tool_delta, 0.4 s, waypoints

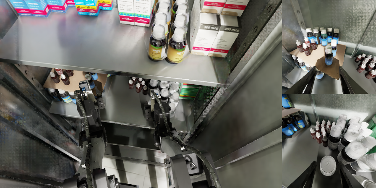R 56 756 390, -16 47 87, 98 -1 19, 55. L -219 663 399, -26 21 94, 96 0 26, 55. Camera 843, 0 87 50, 100 0 0

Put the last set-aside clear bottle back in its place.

R500501501499499501480 L500501500500500500501
